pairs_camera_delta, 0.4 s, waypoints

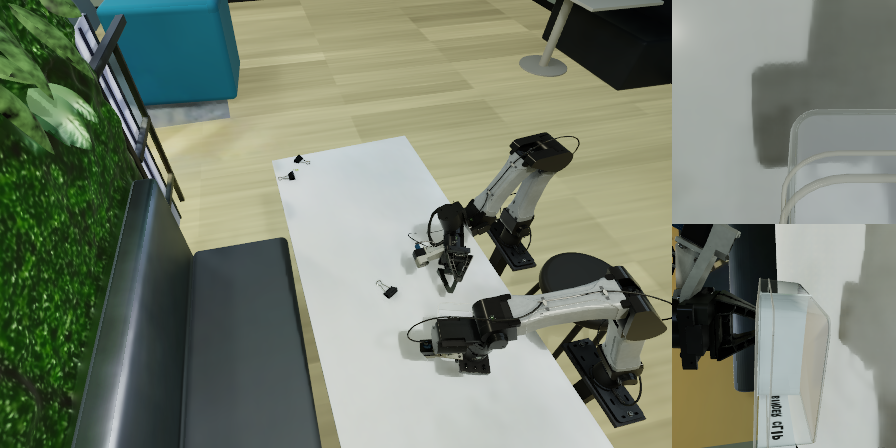R 320 162 1012, -15 85 -50, 0 51 86, 79. L 309 329 904, 5 57 82, 9 -82 56, 2. Camera 979, -1 -67 -74

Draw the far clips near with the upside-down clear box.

R: position x=+7 y=+1 z=-4 rotation rx=-1.1 ry=+2.0 rz=-3.1 grip=-1 | L: position x=-5 y=-7 z=-4 rotation rx=+2.2 ry=+0.0 rz=+1.6 grip=-2
